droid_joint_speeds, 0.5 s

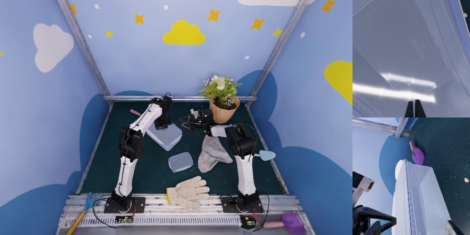R joints 18 129 77 31 -54 62, 477 -2 99, 29 93 -22, 10 -26 -96, 67. L joints -24 127 120 -78 1 -38, 407 117 111, 7 -4 -100, 26 -97 6, 0. Camera -124 52 876, 64 -1 -77, 0 -100 1

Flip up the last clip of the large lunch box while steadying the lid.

[0.02, 0.37, 0.55, -0.16, -0.39, 0.10, 0.26, -0.01, -0.06, -0.16, 0.17, -0.01, -0.01, 1.00]
